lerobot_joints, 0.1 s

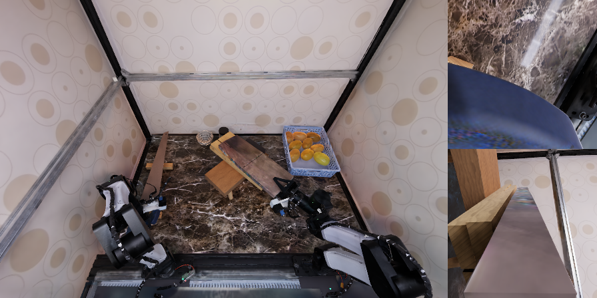R joints 12 66 9 57 -33 -88, 287 -150 188, 71 71 0, 3 -4 100, 19. L joints 35 86 58 -79 3 100, 149 400 94, -19 -22 -96, -87 -41 27, 28. Camera -121 74 891, 65 0 -76, -1 -100 -1
{"right_j1.pos": 11.8, "right_j2.pos": 66.1, "right_j3.pos": 9.4, "right_j4.pos": 57.0, "right_j5.pos": -32.6, "right_j6.pos": -87.6, "right_grip.pos": 20, "left_j1.pos": 34.7, "left_j2.pos": 85.7, "left_j3.pos": 57.6, "left_j4.pos": -78.5, "left_j5.pos": 2.8, "left_j6.pos": 99.9, "left_grip.pos": 30}

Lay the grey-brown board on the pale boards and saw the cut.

{"right_j1.pos": 11.8, "right_j2.pos": 66.1, "right_j3.pos": 9.4, "right_j4.pos": 57.0, "right_j5.pos": -32.6, "right_j6.pos": -87.6, "right_grip.pos": 0, "left_j1.pos": 37.3, "left_j2.pos": 86.2, "left_j3.pos": 58.7, "left_j4.pos": -80.6, "left_j5.pos": -1.0, "left_j6.pos": 103.2, "left_grip.pos": 0}
